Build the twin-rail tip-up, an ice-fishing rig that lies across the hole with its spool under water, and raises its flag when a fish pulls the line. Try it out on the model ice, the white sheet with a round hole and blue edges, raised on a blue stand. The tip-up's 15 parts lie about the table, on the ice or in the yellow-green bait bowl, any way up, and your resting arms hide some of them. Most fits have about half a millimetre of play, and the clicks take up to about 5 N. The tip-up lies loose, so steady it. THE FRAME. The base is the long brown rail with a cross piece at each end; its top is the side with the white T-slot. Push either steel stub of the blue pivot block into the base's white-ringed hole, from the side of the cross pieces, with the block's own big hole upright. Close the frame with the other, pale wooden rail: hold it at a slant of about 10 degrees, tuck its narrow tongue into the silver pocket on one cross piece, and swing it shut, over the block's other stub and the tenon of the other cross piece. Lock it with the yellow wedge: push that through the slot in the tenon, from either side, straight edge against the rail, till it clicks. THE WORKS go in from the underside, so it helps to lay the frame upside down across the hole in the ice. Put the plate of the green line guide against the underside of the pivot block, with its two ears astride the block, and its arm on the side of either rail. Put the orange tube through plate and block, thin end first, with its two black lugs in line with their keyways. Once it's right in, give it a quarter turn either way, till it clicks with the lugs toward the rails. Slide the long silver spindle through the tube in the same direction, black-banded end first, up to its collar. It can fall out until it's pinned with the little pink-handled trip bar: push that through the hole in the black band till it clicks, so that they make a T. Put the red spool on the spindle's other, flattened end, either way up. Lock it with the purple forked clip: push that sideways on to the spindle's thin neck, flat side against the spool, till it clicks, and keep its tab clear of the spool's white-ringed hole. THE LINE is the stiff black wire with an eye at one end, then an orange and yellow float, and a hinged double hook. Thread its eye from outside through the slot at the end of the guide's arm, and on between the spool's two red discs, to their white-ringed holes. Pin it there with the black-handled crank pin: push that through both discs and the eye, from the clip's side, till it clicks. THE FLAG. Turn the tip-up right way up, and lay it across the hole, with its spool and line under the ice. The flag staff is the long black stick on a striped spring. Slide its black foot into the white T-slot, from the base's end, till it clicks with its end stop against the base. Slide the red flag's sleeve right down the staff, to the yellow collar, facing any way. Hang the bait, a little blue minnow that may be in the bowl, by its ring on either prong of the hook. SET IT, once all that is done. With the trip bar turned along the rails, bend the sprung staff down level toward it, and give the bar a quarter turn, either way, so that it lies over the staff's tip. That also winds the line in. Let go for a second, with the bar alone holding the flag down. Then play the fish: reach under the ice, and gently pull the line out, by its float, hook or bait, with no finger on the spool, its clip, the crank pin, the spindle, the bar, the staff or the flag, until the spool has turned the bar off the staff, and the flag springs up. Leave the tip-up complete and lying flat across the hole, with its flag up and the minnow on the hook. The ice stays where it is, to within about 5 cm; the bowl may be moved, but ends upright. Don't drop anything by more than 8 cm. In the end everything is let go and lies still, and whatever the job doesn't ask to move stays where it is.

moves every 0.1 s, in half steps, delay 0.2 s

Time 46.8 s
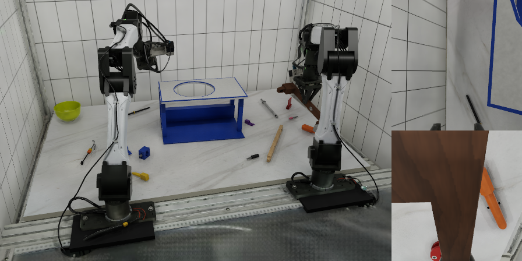C529 R601635549500600499593500536012 L459613580533573560521556420023

L443570518481476485500
L453564516484480488500
L449566515482478488500
L448564511482476488500
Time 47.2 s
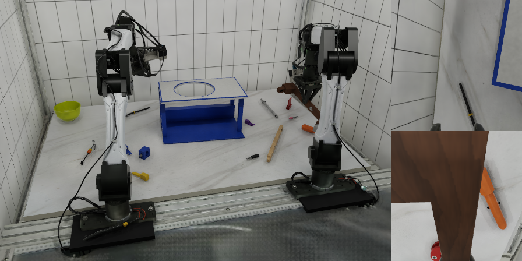C529 R601635549500600499593500536012 L451620582530576558531549419023

L440572511481474485500
L451558509484478488500
L449560507484478488500
L448560505484476488500
